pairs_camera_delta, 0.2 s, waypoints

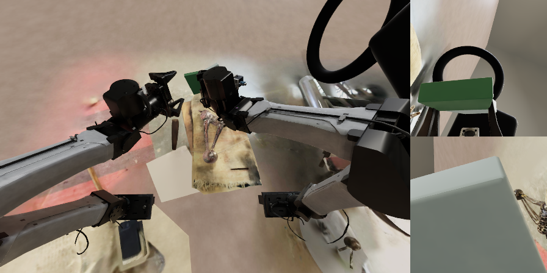R -6 -200 518, -33 -66 68, 17 67 73, 71. L -93 -162 469, 53 -66 53, -13 -68 -72, 94. Camera 857, 0 -35 -93

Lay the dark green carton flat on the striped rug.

R: position x=-3 y=-8 z=-15 rotation rx=+2.4 ry=-1.7 rz=+1.3 grip=-5 | L: position x=+0 y=+0 z=+0 rotation rx=-0.3 ry=+0.0 rz=+0.0 grip=+1
